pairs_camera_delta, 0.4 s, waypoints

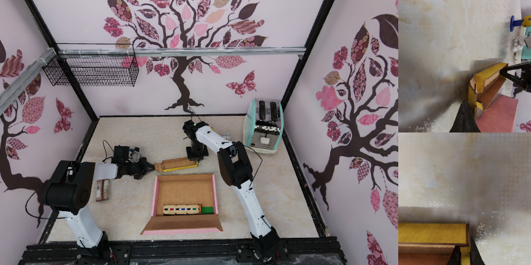R -14 148 1016, -6 67 74, 98 -11 18, 8. L -225 176 978, 68 11 72, 62 -62 -49, 0. Camera 879, 0 -65 -76

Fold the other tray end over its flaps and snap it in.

R: grip=-8 | L: position x=+15 y=-13 z=-2 rotation rx=+1.3 ry=-1.7 rz=-0.3
